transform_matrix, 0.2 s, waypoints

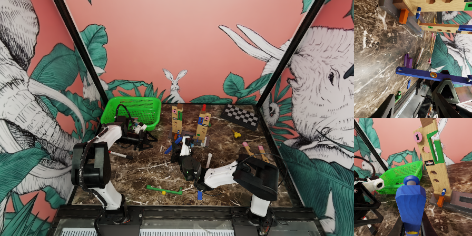R 296 58 175, 92 38 -7, 32 -86 -40, 20. L 313 177 150, 9 -87 -49, 12 -48 87, 55. Camera -122 54 879, 64 0 -77, 1 -100 1
right matrix: 0.215 0.321 0.922 0.296 -0.348 -0.857 0.380 0.058 0.913 -0.402 -0.073 0.175; gripper: 0.020
left matrix: 0.989 0.124 0.085 0.313 0.135 -0.483 -0.865 0.177 -0.066 0.867 -0.494 0.150; gripper: 0.055

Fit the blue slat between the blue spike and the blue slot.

right matrix: 0.220 0.114 0.969 0.323 -0.497 -0.842 0.212 0.029 0.840 -0.528 -0.128 0.162; gripper: 0.000
left matrix: 0.989 0.016 0.145 0.330 0.135 -0.483 -0.865 0.177 0.056 0.876 -0.480 0.162; gripper: 0.056
